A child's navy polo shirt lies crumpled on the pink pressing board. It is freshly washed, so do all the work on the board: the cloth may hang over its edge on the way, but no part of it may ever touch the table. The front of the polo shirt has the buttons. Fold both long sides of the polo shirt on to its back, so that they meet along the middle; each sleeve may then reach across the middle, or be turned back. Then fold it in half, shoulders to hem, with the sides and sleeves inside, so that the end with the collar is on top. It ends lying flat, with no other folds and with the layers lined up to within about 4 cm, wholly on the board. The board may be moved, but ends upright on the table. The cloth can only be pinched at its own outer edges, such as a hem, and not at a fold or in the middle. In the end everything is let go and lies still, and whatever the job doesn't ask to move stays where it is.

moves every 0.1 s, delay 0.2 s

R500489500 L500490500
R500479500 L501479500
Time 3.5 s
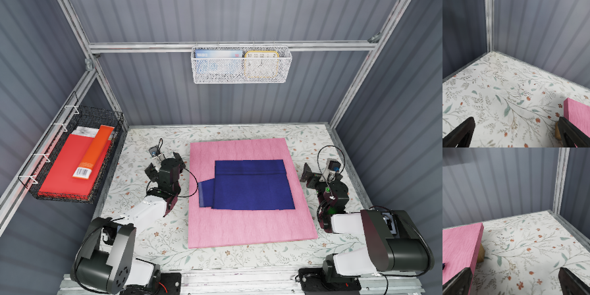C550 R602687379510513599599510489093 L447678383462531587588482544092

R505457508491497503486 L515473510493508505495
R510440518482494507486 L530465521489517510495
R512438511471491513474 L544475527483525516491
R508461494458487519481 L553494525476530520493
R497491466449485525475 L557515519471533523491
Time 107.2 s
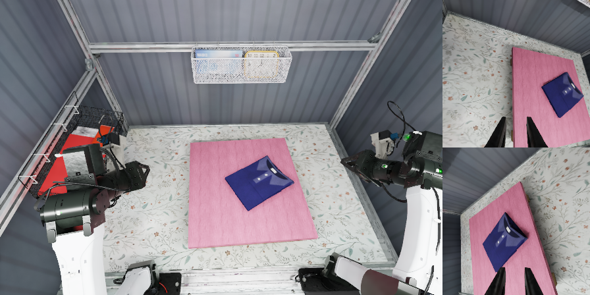C550 R599640350466568565581557484021 L452629339521564574593464505022

done
